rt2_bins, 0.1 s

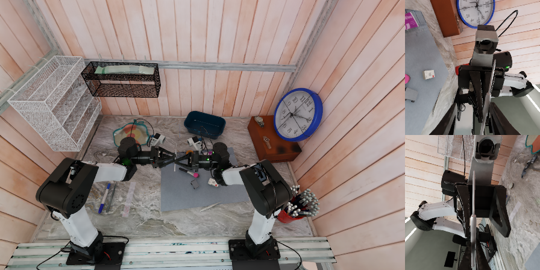R 296 5 198, 0 100 0, 24 0 -97, 5. L 322 26 189, 2 -100 -3, -18 -4 98, 41. Camera -105 -59 853, 64 -5 -77, -3 -100 4

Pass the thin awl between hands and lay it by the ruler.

0 128 128 128 128 128 128 255 128 128 128 127 127 128 143
